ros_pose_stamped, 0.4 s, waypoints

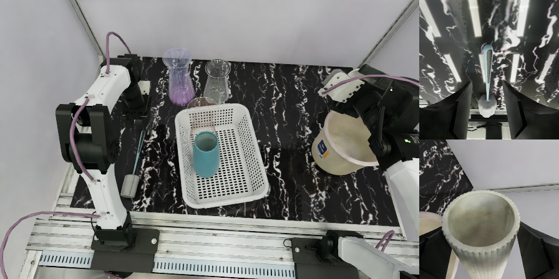R 396 -327 324, 95 4 -32, 31 -35 88, 76. L 371 320 84, 0 0 -100, 0 -100 0, 38. Camera -38 57 810, 45 1 -89, 6 -100 2
right_pose: {position: {x: 0.3958, y: -0.3268, z: 0.3235}, orientation: {x: 0.661, y: 0.471, z: 0.489, w: 0.320}}
right_gripper: {position: 0.0762}
left_pose: {position: {x: 0.3710, y: 0.3202, z: 0.0836}, orientation: {x: -1.000, y: 0.001, z: 0.000, w: 0.000}}
left_gripper: {position: 0.0383}

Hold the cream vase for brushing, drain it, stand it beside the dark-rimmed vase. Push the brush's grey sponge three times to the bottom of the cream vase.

right_pose: {position: {x: 0.4960, y: -0.1887, z: 0.3451}, orientation: {x: 0.669, y: 0.346, z: 0.644, w: 0.133}}
right_gripper: {position: 0.0348}
left_pose: {position: {x: 0.3709, y: 0.3202, z: 0.0830}, orientation: {x: -1.000, y: 0.001, z: 0.000, w: 0.000}}
left_gripper: {position: 0.0386}
